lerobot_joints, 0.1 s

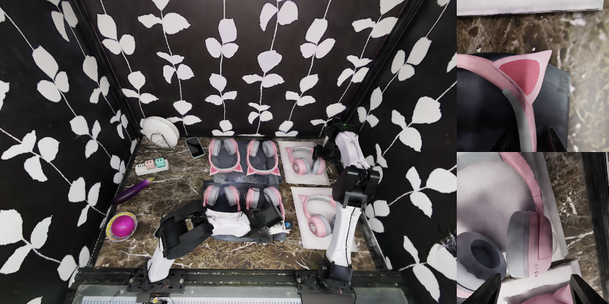R joints -10 136 131 -77 5 8, 481 -407 118, 13 -10 -99, -33 -94 5, 69. L joints -67 116 70 -15 -2 21, 184 -123 26, 21 -44 -87, -98 -9 -19, 37. Camera -109 58 897, 64 -1 -77, 0 -100 2
{"right_j1.pos": -9.9, "right_j2.pos": 135.5, "right_j3.pos": 130.8, "right_j4.pos": -77.0, "right_j5.pos": 4.6, "right_j6.pos": 8.2, "right_grip.pos": 75, "left_j1.pos": -67.0, "left_j2.pos": 116.0, "left_j3.pos": 70.4, "left_j4.pos": -15.2, "left_j5.pos": -1.9, "left_j6.pos": 20.6, "left_grip.pos": 40}

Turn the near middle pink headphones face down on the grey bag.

{"right_j1.pos": -9.9, "right_j2.pos": 135.5, "right_j3.pos": 130.8, "right_j4.pos": -77.0, "right_j5.pos": 4.6, "right_j6.pos": 8.2, "right_grip.pos": 75, "left_j1.pos": -67.1, "left_j2.pos": 116.3, "left_j3.pos": 71.0, "left_j4.pos": -16.0, "left_j5.pos": -2.2, "left_j6.pos": 20.6, "left_grip.pos": 0}
